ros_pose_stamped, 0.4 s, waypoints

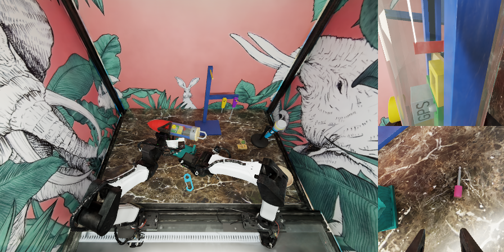R 254 -52 102, 52 -27 -81, -60 -79 -12, 40. L 386 150 242, 92 -40 -1, -6 -10 -99, 71. Camera -106 52 886, 62 0 -78, 0 -100 0
right_pose: {position: {x: 0.2540, y: -0.0523, z: 0.1018}, orientation: {x: 0.897, y: -0.318, z: 0.303, w: 0.043}}
right_gripper: {position: 0.0395}
left_pose: {position: {x: 0.3864, y: 0.1498, z: 0.2417}, orientation: {x: -0.423, y: 0.572, z: -0.608, w: 0.352}}
left_gripper: {position: 0.0706}

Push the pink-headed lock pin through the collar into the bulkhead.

right_pose: {position: {x: 0.2540, y: -0.0723, z: 0.0838}, orientation: {x: 0.872, y: -0.343, z: 0.323, w: 0.135}}
right_gripper: {position: 0.0400}
left_pose: {position: {x: 0.3884, y: 0.1518, z: 0.2577}, orientation: {x: -0.419, y: 0.570, z: -0.611, w: 0.355}}
left_gripper: {position: 0.0298}
